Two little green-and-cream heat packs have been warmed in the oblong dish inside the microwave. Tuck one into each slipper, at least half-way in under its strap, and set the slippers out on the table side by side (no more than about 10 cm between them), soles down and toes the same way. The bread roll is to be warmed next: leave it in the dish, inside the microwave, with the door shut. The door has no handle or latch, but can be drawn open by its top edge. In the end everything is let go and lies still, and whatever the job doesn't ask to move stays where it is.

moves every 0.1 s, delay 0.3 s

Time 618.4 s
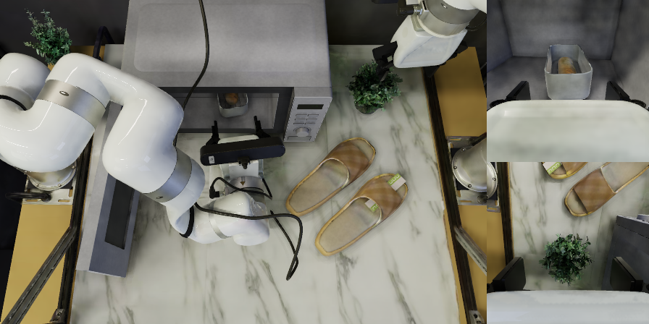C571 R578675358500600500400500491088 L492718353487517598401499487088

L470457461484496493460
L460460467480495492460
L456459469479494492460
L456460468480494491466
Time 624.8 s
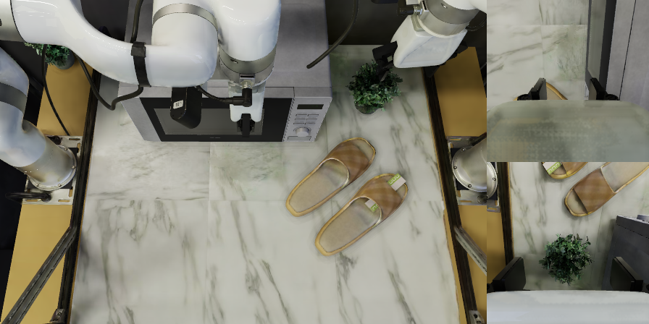C571 R578675358500600500400500491088 L498667332500600500501500400061

hold
hold
hold
hold
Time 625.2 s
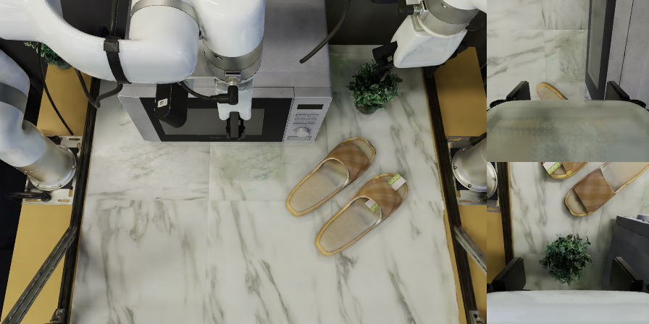C571 R578675358500600500400500491088 L495663331500600501501501400088

R502509494500487500460
R505517487500475500460
R509525481500465500464
R511529478500458500483
R512531476500457499493
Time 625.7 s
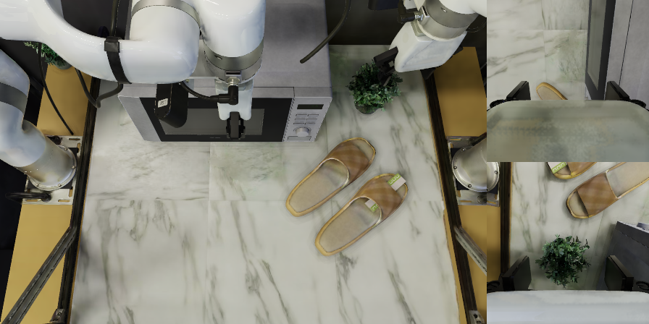C571 R579678357500600500403500477069 L495663331500600501501501400088

R512531476500456500500
R512531477500456500500
R512532477500456500500
R512532476500456500500
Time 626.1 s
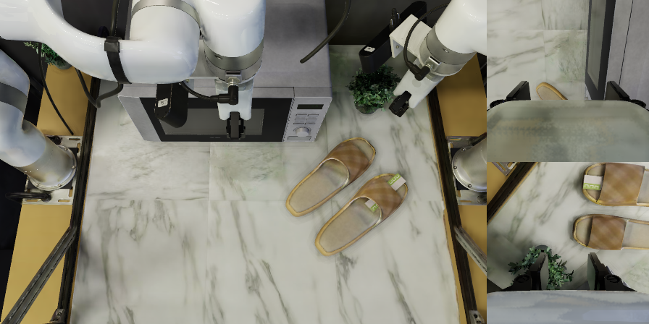C571 R583690348500600500437500423043 L495663331500600501501501400088

R512532476500456499500
R512531477500456499500
R512531477500456499500
R510526481500464500500
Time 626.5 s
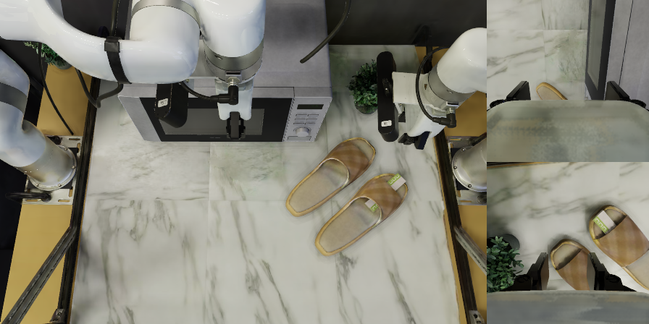C571 R587703338499600500501500400042 L495663331500600501501501400088

R509521485500472500500
R505511492500486500500
R502504497
R500500499
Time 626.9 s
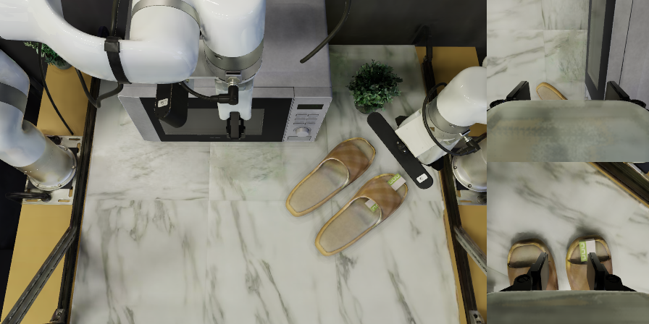C571 R591714329499600500558500418042 L495663331500600501501501400088

hold
hold
hold
hold
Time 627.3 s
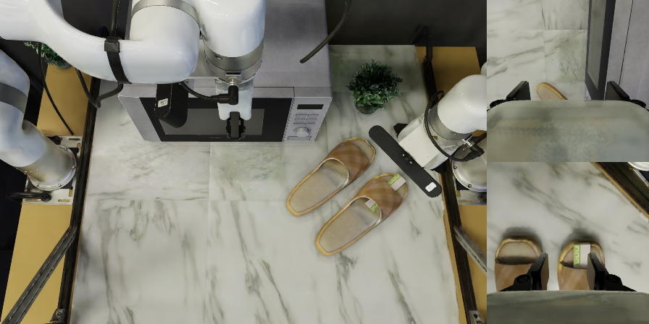C571 R592716328500600500564500423042 L495663331500600501501501400088

R500507493
R500515486
R502526483
R502533483
R504532490
R504528497501499497500
R503521500
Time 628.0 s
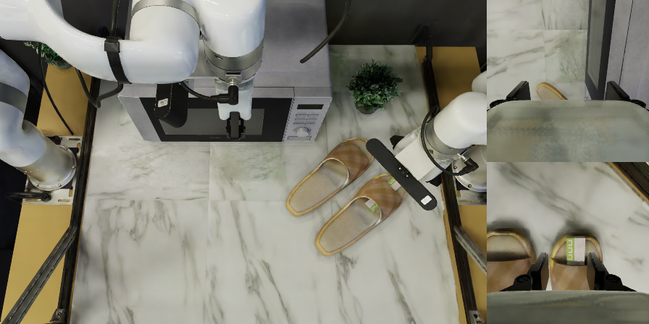C571 R591723322498600500563501423042 L495663331500600501501501400088

R504517501
R502509501500500499471
R502503501500500499471
R500500500500500500480
